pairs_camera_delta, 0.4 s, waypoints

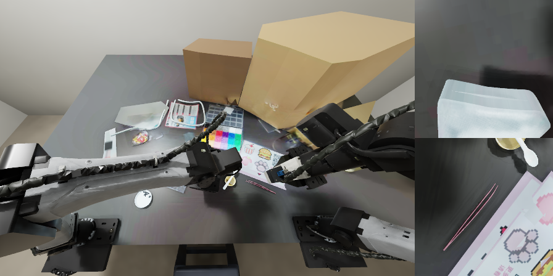R 224 108 394, -30 46 83, -26 -88 40, 40. L -9 169 479, 3 49 87, 98 15 -11, 45. Camera 541, 1 -50 -87

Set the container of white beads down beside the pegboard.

R: position x=+2 y=+5 z=+5 rotation rx=-1.2 ry=+0.4 rz=+0.4 grip=+1 | L: position x=+4 y=+9 z=+12 rotation rx=+0.3 ry=+1.1 rz=+0.8 grip=-5
